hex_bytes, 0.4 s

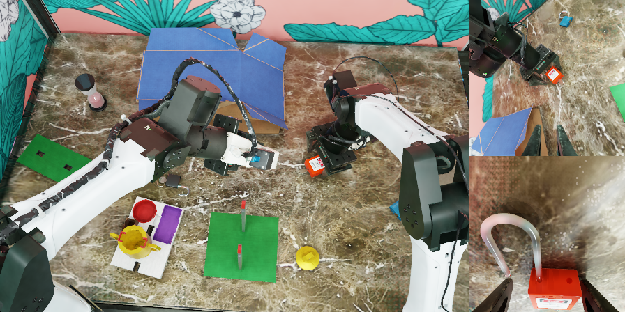R 175 857 376, -25 97 -7, 38 3 -93, 66. L 25 685 328, 75 64 18, -25 52 -82, 16. Camera 873, -2 91 42, 100 2 0

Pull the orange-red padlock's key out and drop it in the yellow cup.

7E486B8247807FA80A5307FC80B8007F47FB7FAD48
